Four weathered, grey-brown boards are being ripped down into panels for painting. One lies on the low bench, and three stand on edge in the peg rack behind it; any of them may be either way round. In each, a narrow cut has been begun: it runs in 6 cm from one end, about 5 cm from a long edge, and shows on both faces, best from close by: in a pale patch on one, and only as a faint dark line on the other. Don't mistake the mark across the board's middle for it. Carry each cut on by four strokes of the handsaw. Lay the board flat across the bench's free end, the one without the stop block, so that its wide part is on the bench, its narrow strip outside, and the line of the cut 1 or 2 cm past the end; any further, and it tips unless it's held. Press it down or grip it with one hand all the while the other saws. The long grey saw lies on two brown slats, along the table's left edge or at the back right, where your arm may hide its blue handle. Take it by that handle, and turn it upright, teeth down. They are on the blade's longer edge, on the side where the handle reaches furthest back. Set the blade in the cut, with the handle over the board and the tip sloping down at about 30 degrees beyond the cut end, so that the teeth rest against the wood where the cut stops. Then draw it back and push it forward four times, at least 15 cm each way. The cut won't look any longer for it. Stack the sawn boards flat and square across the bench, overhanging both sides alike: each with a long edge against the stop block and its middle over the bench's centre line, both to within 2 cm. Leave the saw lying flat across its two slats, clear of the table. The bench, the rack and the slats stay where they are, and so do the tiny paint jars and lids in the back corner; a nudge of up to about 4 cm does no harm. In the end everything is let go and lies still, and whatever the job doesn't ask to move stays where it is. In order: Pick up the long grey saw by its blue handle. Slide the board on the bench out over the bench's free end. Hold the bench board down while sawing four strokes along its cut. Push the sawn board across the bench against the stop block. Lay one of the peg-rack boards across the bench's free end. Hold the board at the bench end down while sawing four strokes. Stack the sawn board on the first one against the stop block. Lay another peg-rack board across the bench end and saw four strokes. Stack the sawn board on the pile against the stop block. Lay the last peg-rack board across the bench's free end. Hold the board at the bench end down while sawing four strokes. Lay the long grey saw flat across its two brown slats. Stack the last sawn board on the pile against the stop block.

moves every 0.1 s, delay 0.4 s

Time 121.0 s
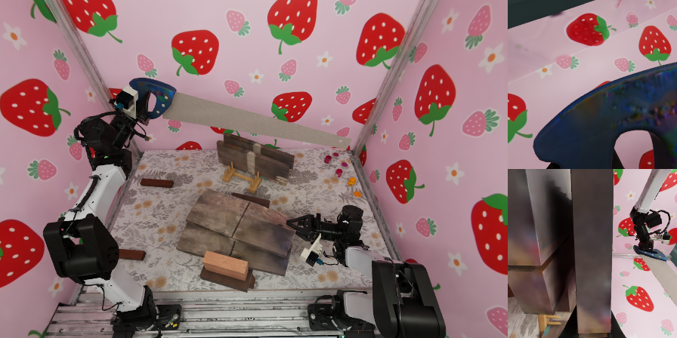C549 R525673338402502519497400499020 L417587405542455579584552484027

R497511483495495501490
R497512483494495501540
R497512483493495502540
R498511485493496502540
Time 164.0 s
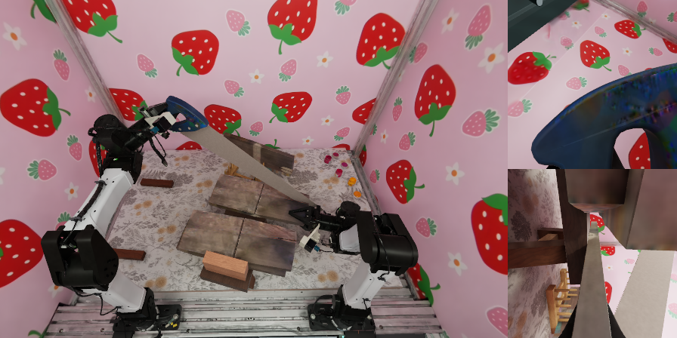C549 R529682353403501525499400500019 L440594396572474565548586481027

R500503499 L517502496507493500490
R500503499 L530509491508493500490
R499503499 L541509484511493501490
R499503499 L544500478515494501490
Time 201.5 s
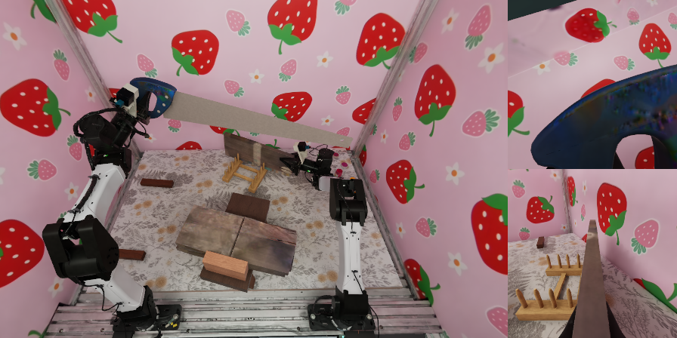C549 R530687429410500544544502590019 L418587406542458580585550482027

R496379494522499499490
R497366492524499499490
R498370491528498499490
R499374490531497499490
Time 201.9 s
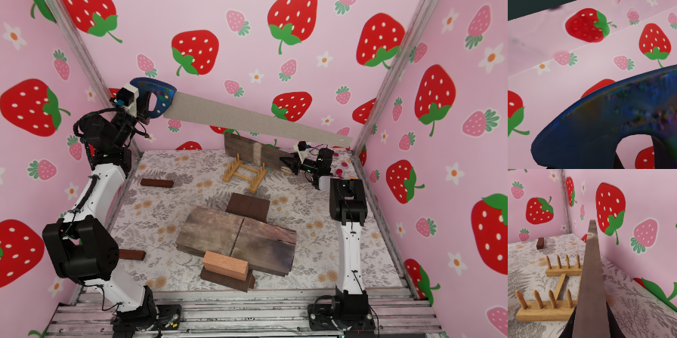C549 R530687429410501544544505589019 L418587406542458580585550482027

R500378488533497499490
R500379487534497500490
R501379487534497500490
R501380487534497500490
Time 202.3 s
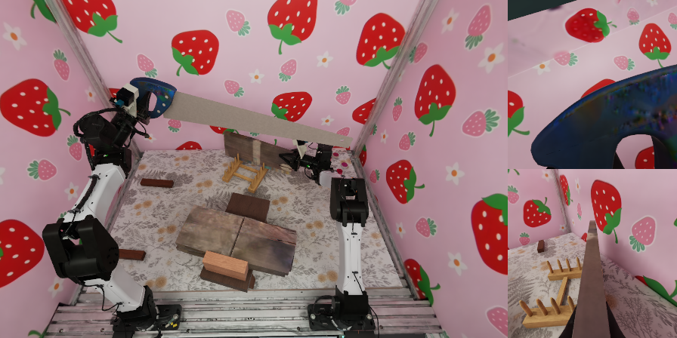C549 R529683431411506545546513588019 L418587406542458580585550482027

R501381487534497500490
R502387486534497499490
R503403486532497499490
R504425487527498499490
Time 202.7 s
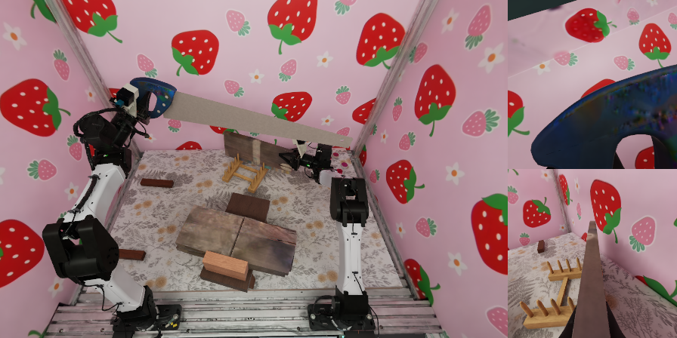C549 R528682431411506546546514588019 L418587406542458580585550482027

R503440489524499499490
R503453492520500499490
R503465496517502499490
R504477501513504500490
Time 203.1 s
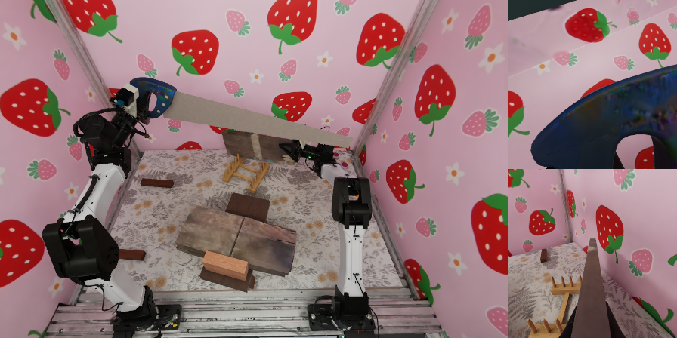C549 R527666430410501544544504590019 L418587406542458580585550482027

R505489506509505500490
R506499509504506500490
R506504510501506500490
R505505510500506500490
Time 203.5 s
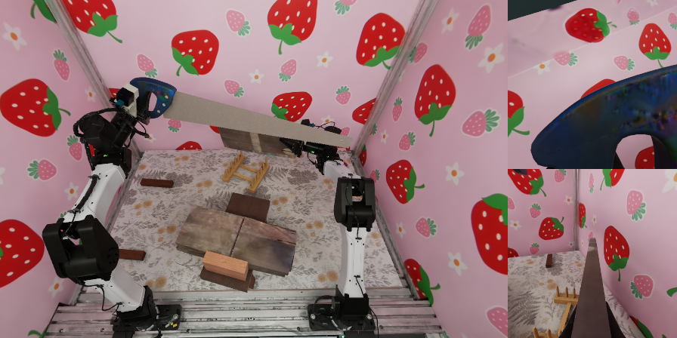C549 R526654426408495538538492592019 L418587406542458580585550482027

R503505509500505500490
R502505507500504500490
R501505505
R500506502
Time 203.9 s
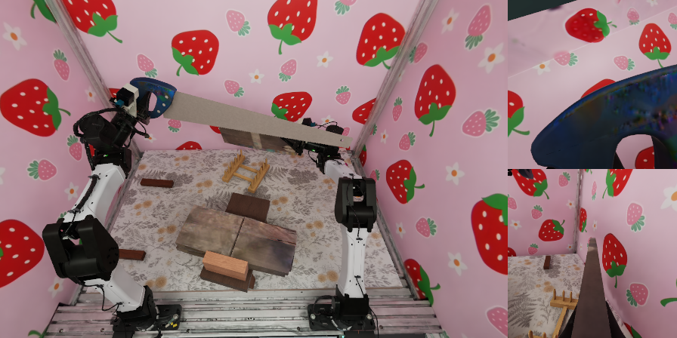C549 R527652426408493538539487591019 L418587406542458580585550482027

R499506501
R498506500
R498506499
R498506499
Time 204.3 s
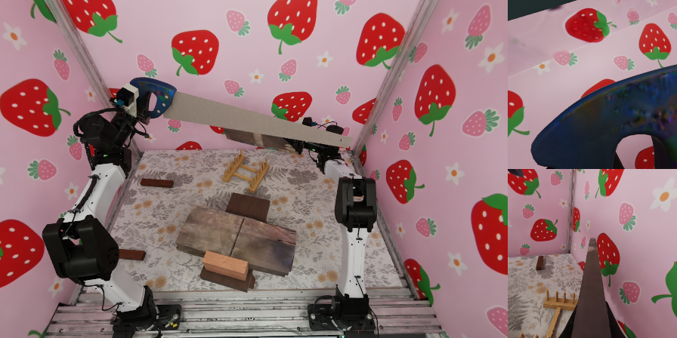C549 R528651428410493543543486589019 L418587406542458580585550482027

R498505499
R498505499
R498505499
R498505500
R499505500
R500505501
R500505501
R500505501
R500504502
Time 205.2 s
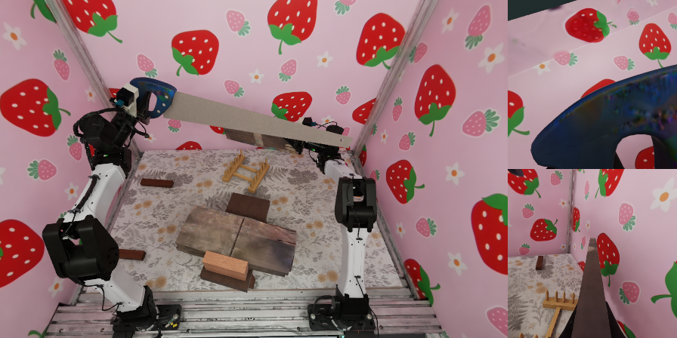C549 R528651428410493542543486589019 L418587406542458580585550482027

R500503501
hold
hold
hold
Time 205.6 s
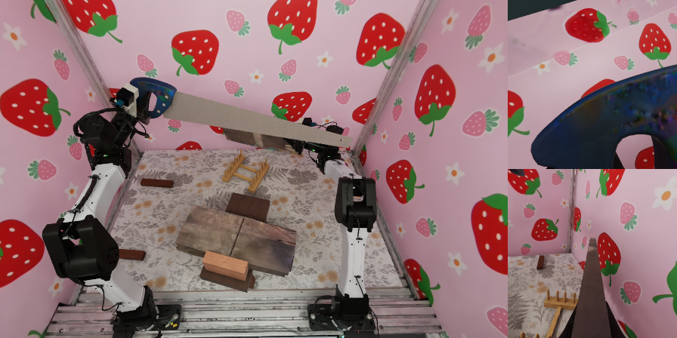C549 R528652428409493542542486590019 L418587406542458580585550482027

hold
R501499489510499495490
R501500477520498489490
R500502464528497485490
R500498454533496482490
R501486446539494481490
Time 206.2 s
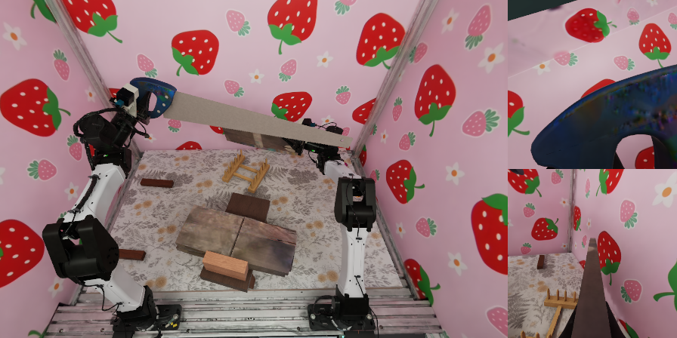C549 R528653428409493542542486590019 L418587406542458580585550482027

R500473441545492481490
R500469436549490482490
R501476432549488482490
R499486428549487482490
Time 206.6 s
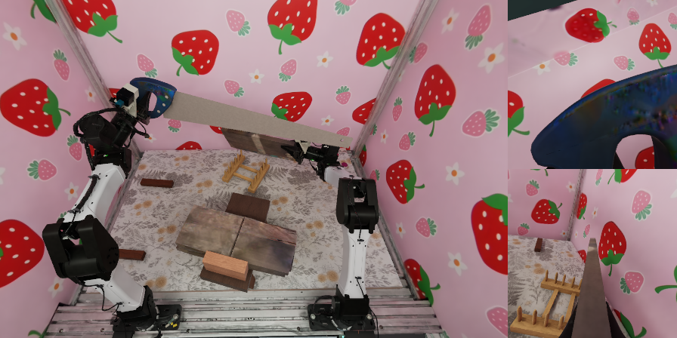C549 R528663422409499541539468586019 L418587406542458580585550482027

R497495425548485483490
R495501424546484485490
R494503423545483486490
R495505421543483488490
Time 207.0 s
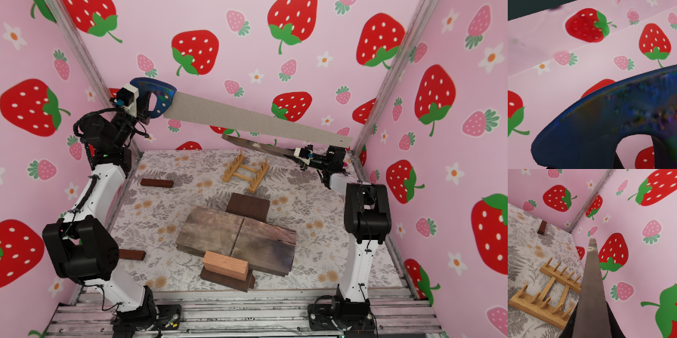C549 R530661408408501539529435571019 L418587406542458580585550482027

R495505420542482490490
R495506420538482492490
R493507421536481494490
R490507423531480496490
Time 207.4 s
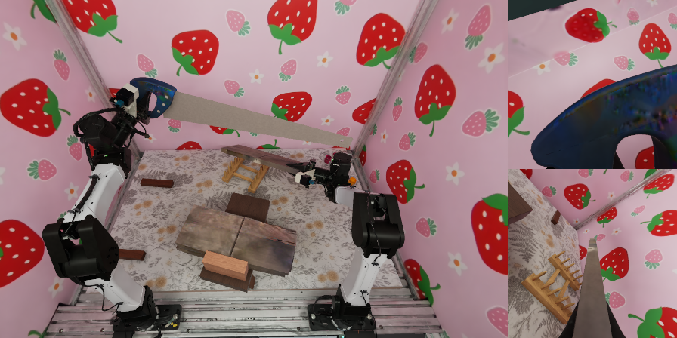C549 R530666392406505535514414549019 L418587406542458580585550482027

R488507425528479498490
R485505428523479500490
R483505429520478502490
R481503430517478503490
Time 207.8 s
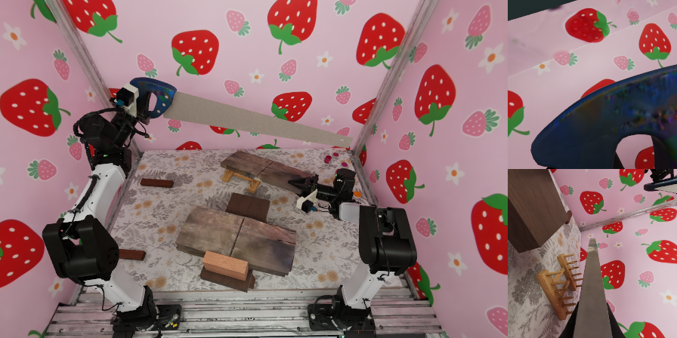C549 R530671376406507533503404528019 L418587406542458580585550482027

R480503430516477503490
R482498440514478503490
R486495450512479503490
R491494461510481503490
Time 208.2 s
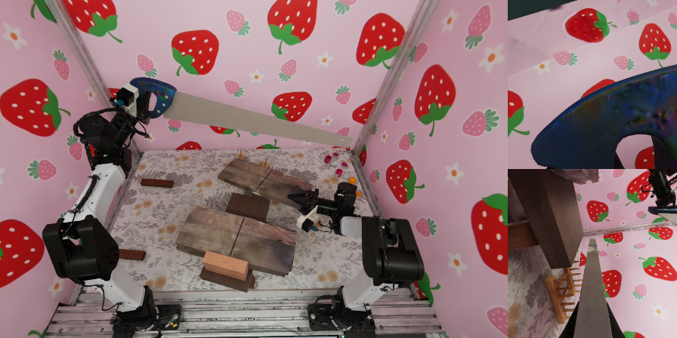C549 R529675363405507531498401516019 L418587406542458580585550482027

R494496466508484502490
R494499467506485502490
R495501468505486502490
R495503469503486502490
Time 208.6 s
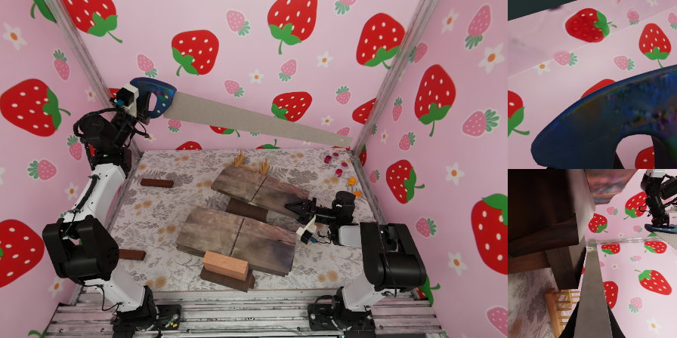C549 R525676355403504525498400510019 L418587406542458580585550482027

R495504473501487502490
R496501480501489502490
R497498486500491502490
R498499489499493501490
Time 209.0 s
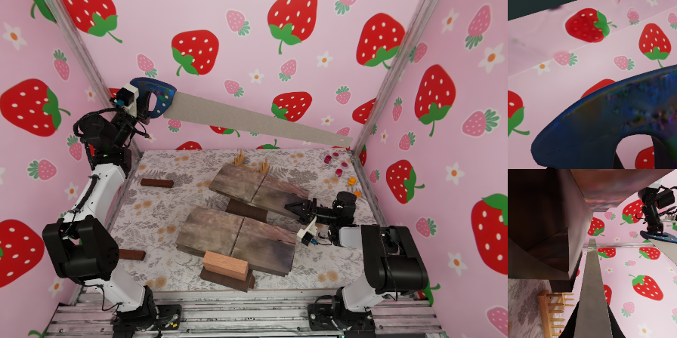C549 R525675353403503523498400504019 L418587406542458580585550482027

R498500492499495501490
R499500494498496501490
R499501495497496501490
R499501495496497501490
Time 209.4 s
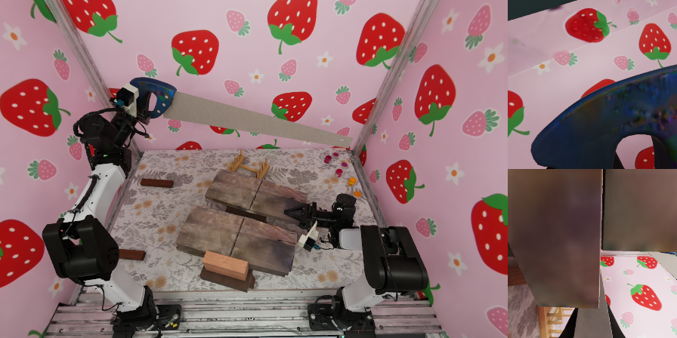C549 R524675349401502516498400501019 L418587406542458580585550482027

R499501495497497501490
R499500496498497501490
R499499496499497501490
R499499496499497501490
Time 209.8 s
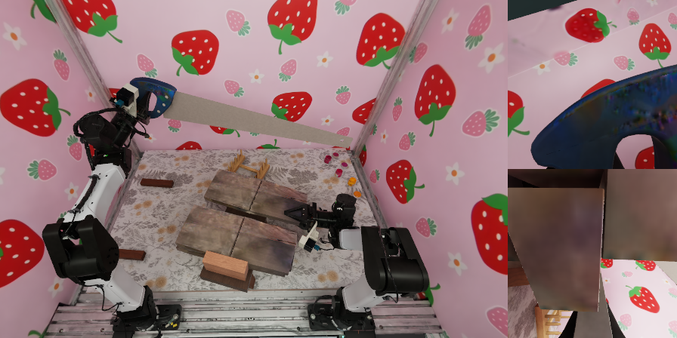C549 R524675348401502515498400500019 L418587406542458580585550482027

R499499496499497501490
R499499496499497501490
R500499496500497501490
R500499496500497501490
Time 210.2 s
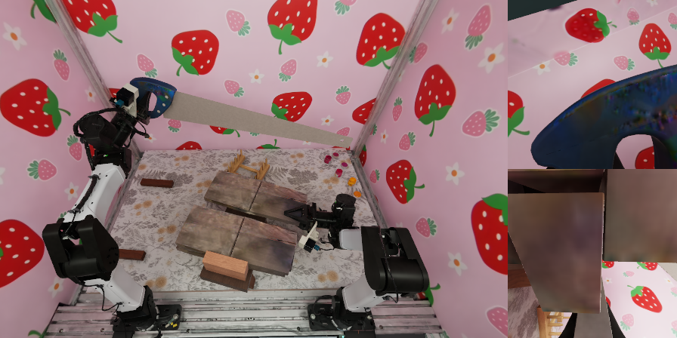C549 R524675348401502515498400502019 L418587406542458580585550482027

R500499496501497501490
R496500493501495501490
R492502490501493501490
R492508490500493501490
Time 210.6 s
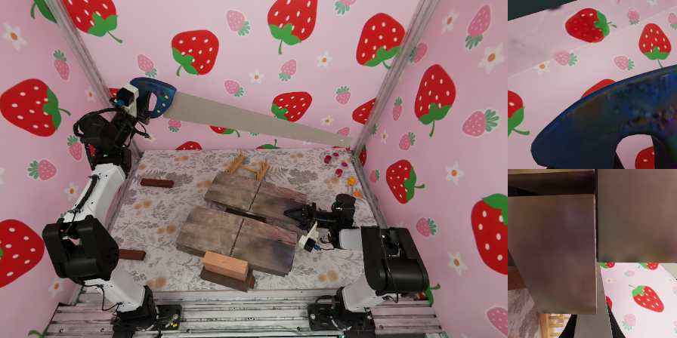C549 R524675348401502515498400504019 L418587406542458580585550482027

R494514491499494501490
R498518493499496501490
R500519494
R500518494
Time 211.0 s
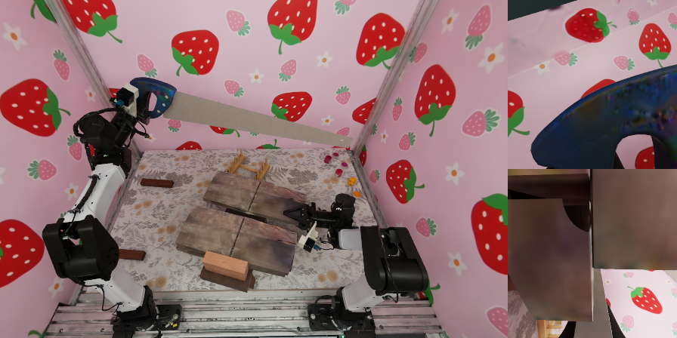C549 R523675348401502513498400502019 L418587406542458580585550482027

R500517494
R500512493
R500510493
R500508493496498500490
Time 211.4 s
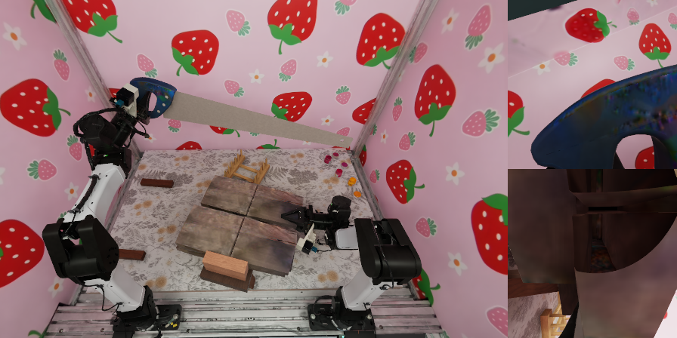C549 R522679347401502511499400503019 L418587406542458580585550482027

R500508493495498500490
R500508493495498500540
R500508493494498500540
R501509494491499500540
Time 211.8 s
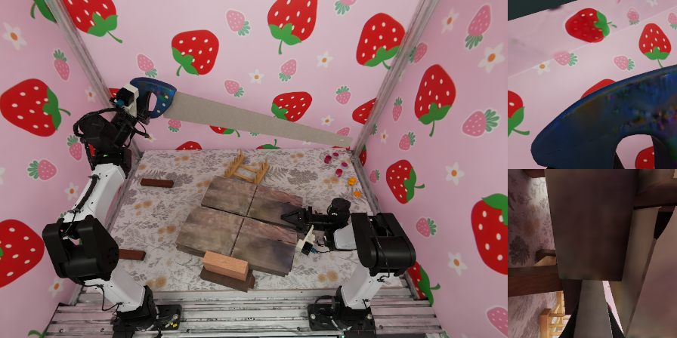C549 R522681348401501510499400499019 L418587406542458580585550482027

R501520498480503500512
R501522501477504500506
R501522502476506500500
R501521504476506500500
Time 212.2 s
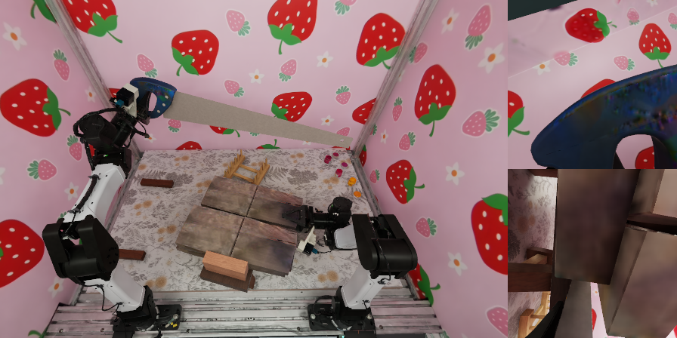C549 R522678346400500505499402483059 L418587406542458580585550482027

R500518506480506499500
R500512509486506499500
R501509509489507499500
R510506509493512499493
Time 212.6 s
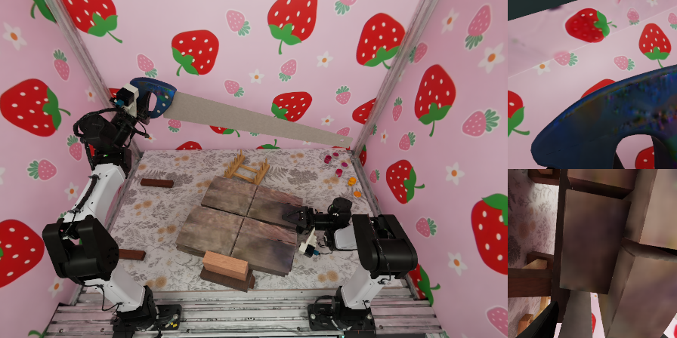C549 R522679344400499503500401486068 L418587406542458580585550482027

R518503508495517499493
R525500506498521499487
R527493506502522498491
R519491508505516498495
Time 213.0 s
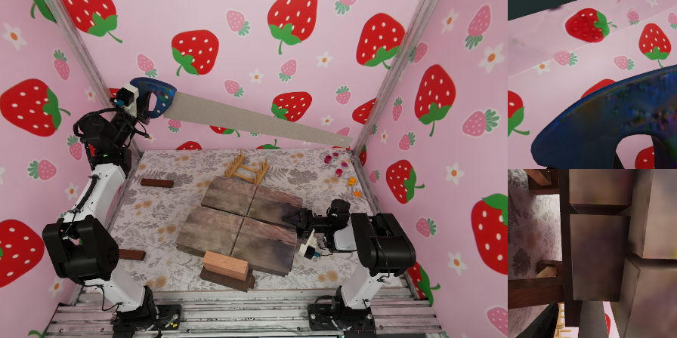C549 R522682343400500503500400498067 L418587406542458580585550482027

R510492509505511498500
R504498509503507499500
R503499508502506499500
R503499507503505499500
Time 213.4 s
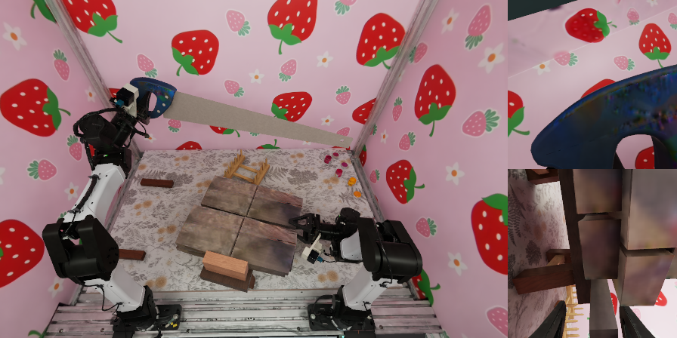C549 R529683342402501519500400505053 L418587406542458580585550482027

R503499507502505499500
R502499506502504499500
R502500504501503499500
R501500502
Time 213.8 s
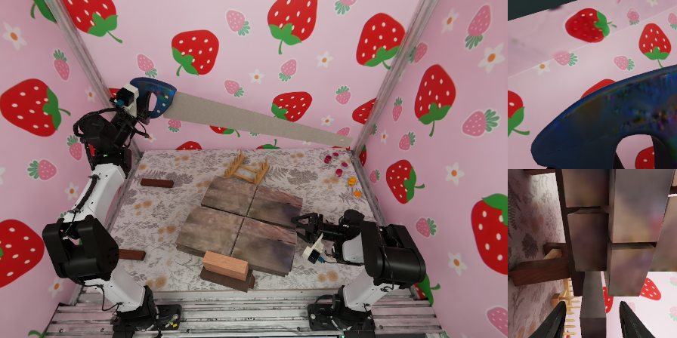C549 R530682343403501523500400504053 L418587406542458580585550482027

hold
hold
hold
hold
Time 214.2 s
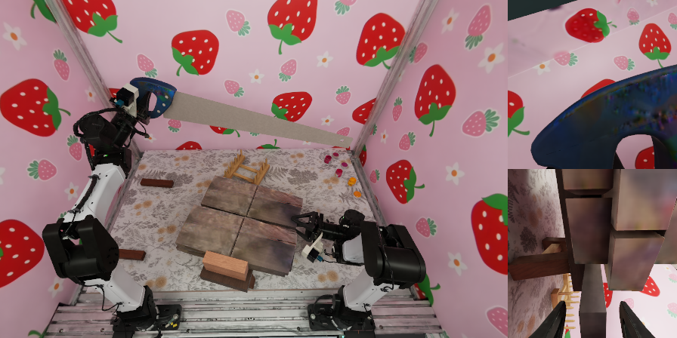C549 R530682345403501526500400503053 L418587406542458580585550482027

hold
hold
hold
R495499502501502500500
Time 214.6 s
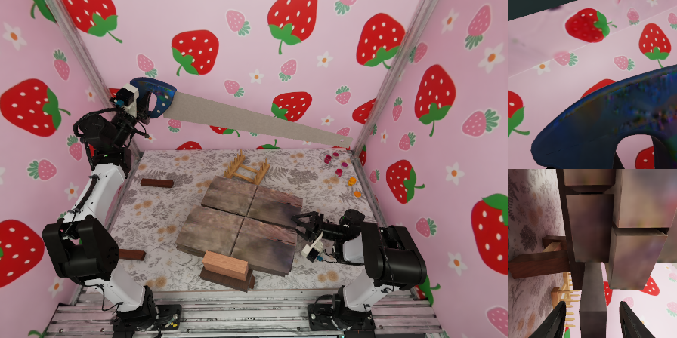C549 R530682345404501527499400502053 L418587406542458580585550482027

R491499504501505500500
R492499503500505500500
R494501502499503501500
R498501503
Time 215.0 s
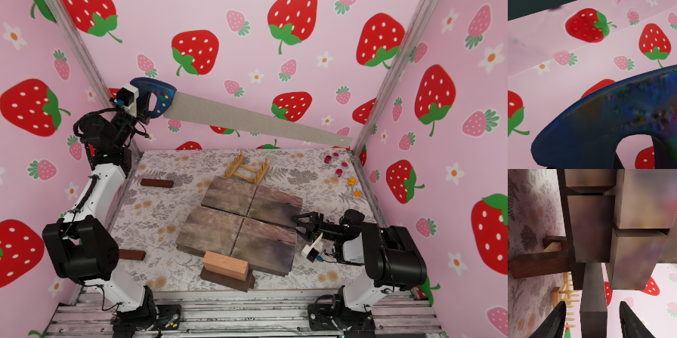C549 R530682345404501527499400502053 L418587406542458580585550482027

R498501502
R498501500499500501460
R498502500499500500460
R498502499498500500466
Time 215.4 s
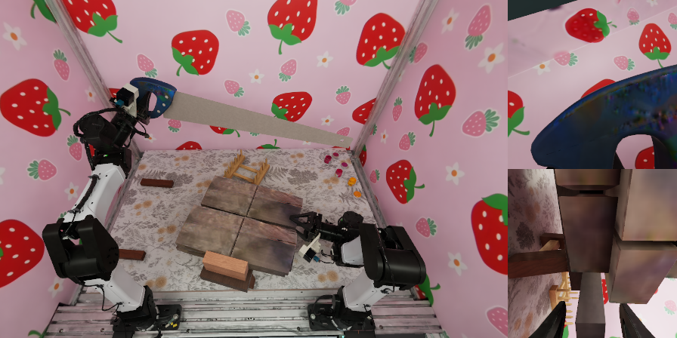C549 R529681345405501530499400501053 L418587406542458580585550482027

R498500500499500500482
R498500500499500500482
R498500500499500500482
R499484502508498499490
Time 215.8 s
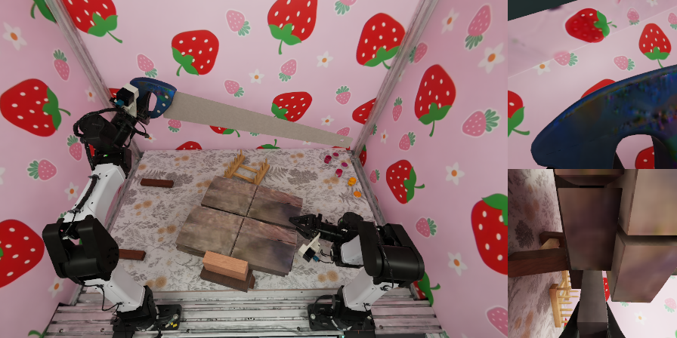C549 R529681346405501531499400501019 L418587406542458580585550482027

R500467505518497498490
R504473512512495498490
R508479520508494499490
R508481518509495499490
R507483512512497498490
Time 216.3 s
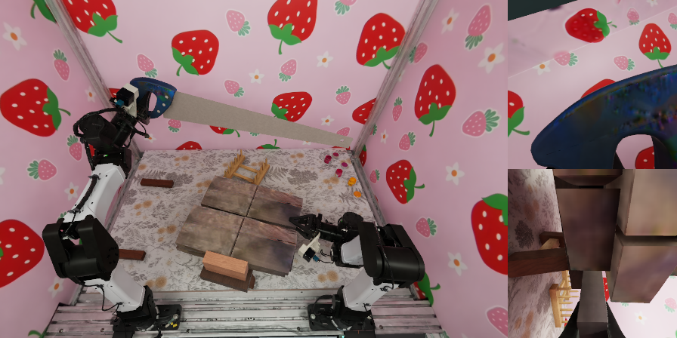C549 R529681346405501532499400502019 L418587406542458580585550482027

R505484507514498498490
R505484506514498498490
R505484506514499498490
R506484506514499498490
